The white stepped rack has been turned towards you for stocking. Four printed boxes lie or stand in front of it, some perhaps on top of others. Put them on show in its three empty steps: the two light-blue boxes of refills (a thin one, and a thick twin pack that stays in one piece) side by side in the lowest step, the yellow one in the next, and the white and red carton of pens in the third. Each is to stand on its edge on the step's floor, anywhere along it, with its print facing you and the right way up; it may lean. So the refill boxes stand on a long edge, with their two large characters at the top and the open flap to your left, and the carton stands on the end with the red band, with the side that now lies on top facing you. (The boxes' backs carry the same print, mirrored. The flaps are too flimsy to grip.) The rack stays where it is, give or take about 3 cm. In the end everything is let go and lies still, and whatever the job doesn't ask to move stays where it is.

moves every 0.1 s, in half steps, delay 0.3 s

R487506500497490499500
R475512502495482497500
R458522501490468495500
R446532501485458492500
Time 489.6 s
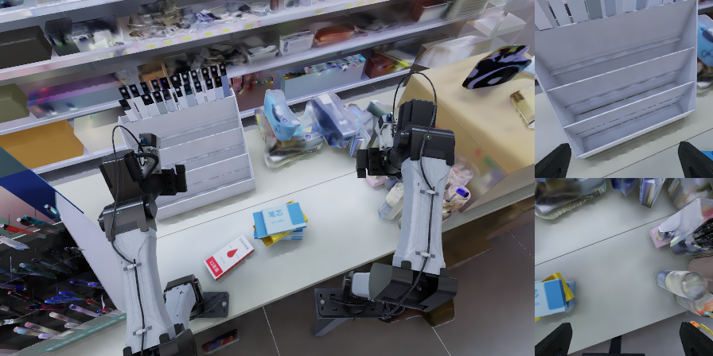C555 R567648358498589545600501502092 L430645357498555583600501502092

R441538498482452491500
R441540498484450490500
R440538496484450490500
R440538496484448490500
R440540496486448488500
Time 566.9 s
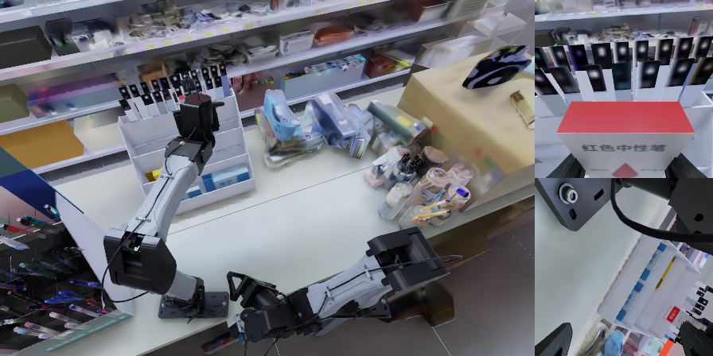C555 R477695300434541563446416498092 L443636403468531590595503532064

L489460497512492498490
L492472496508496499490
L495488497
L497494497
L499494498
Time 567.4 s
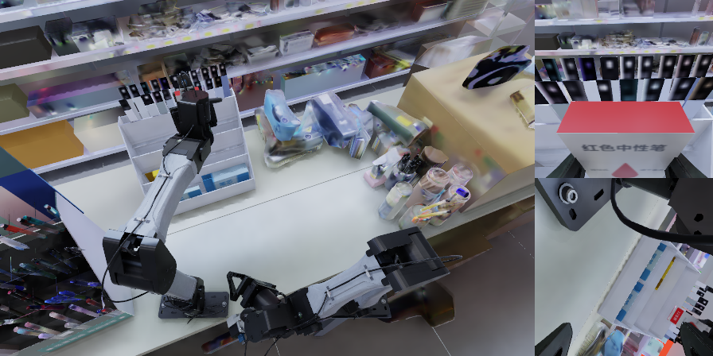C555 R477695300434541563446416498092 L442631404466527590594500535064

L501494497
L501494497
L501494497
L501494497
L501496497
L501496497
L501496497
L501496497
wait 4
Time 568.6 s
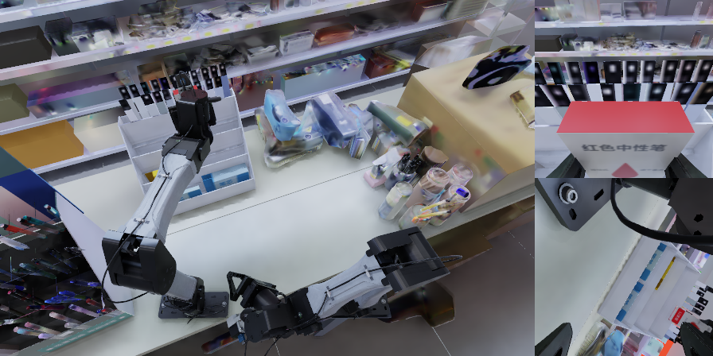C555 R477695300434541563446416498092 L441630403465526590593500536064

hold
L495510512
L489520525
L485536532
L485558538494500500490
L493582538488502502490
L498600532484502503490
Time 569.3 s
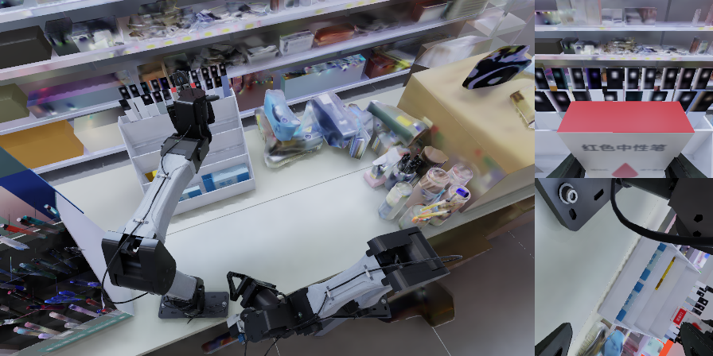C555 R477695300434541563446416498092 L440628404465522591593498537064

L501606523482502502490
L502604518482502502490
L501604515484502503490
L501606515486502502490
L502618512484502501490
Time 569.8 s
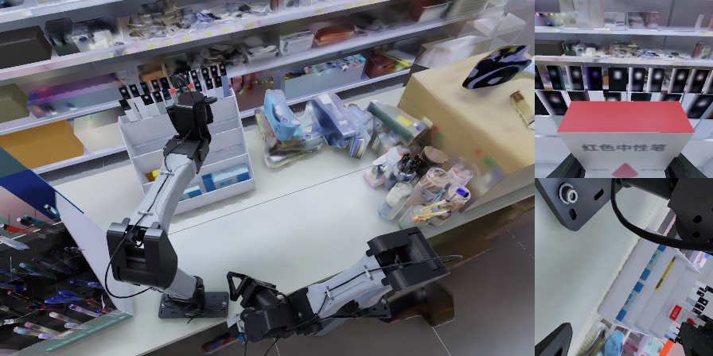C555 R477695300434541563446416498092 L438633408464520591592496538064

L501622510482502502490
L501620508482502502490
L501612508484502501490
L501602508484502501490
L500586506484502501490
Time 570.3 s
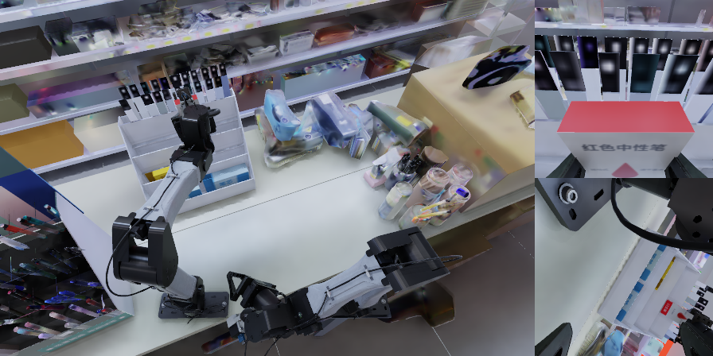C555 R477695300434541563446416498092 L438643409464520591592496538064

L499582504486502502490
L499576504488502502490
L499582504484502501490
L499584504482502502490
L499580504484502501490
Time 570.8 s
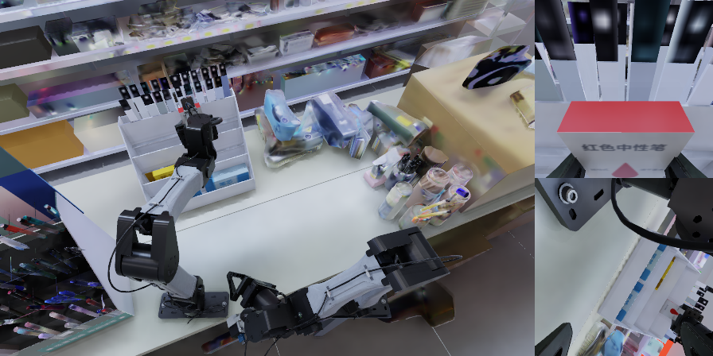C555 R477695300434541563446416498092 L438650409464520591593496538064

L501580502486502502490
L501576502486502502490
L501572502484502501490
L501566502484502501490
L501562502486502502490
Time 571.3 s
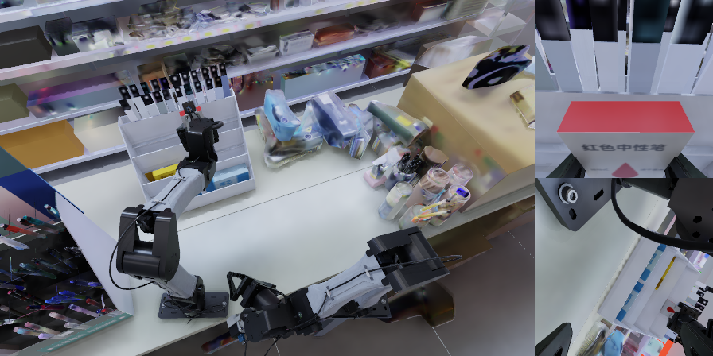C555 R477695300434541563446416498092 L438654409464520591593496538064

L501560502486502502490
L500562500486502502490
L500552500486502502490
L500528500492502501490
L498508501
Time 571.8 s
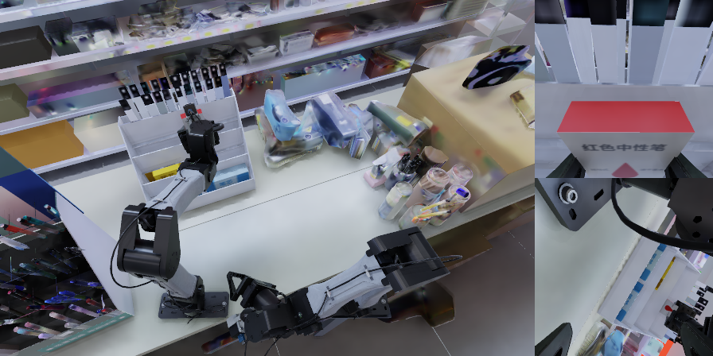C555 R477695300434541563446416498092 L438657409464522591593497538064

hold
hold
hold
hold
L500502500500500500529
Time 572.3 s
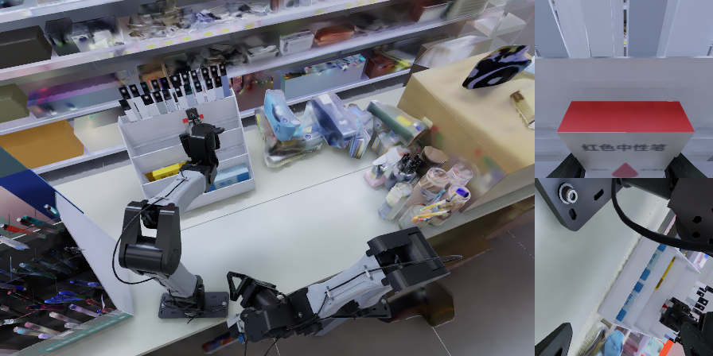C555 R477695300434541563446416498092 L438662410464525590593499537064

L499502498500500500529
L499502498498500501523
L499502498
hold
hold
L508494480
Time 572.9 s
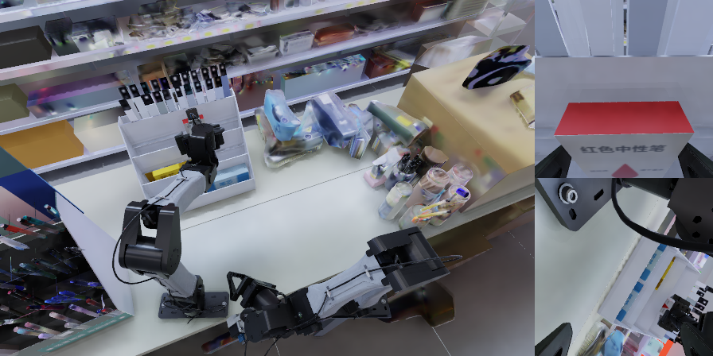C555 R477695300434541563446416498092 L438662410464526590593500537091

L516488459
L526472437
L533444428508498498500
L523446448510498497500
L521440441510496497500
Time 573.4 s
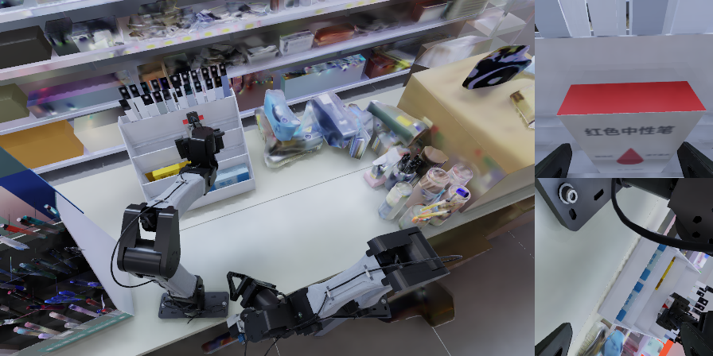C555 R477695300434541563446416498092 L439665406465529589593502536091

L526442424503494497500
L534430416505496496500
L527416420513494496500
L511434450513492496500
L503454476511492494500
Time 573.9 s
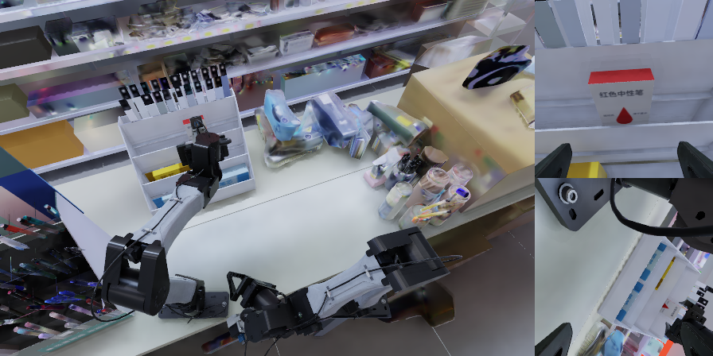C555 R477695300434541563446416498092 L445657392467531589594504534091

L498470492509492495500
L501468497511494494500
L502468499511496494500
L504468499509496495500
L502472499510498497500
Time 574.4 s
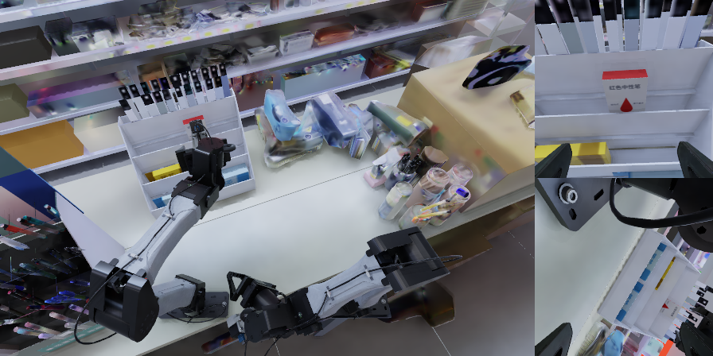C555 R477695300434541563446416498092 L447651384465529589593503535091

L502480499506498498500
L499490498
L500492500
hold
hold
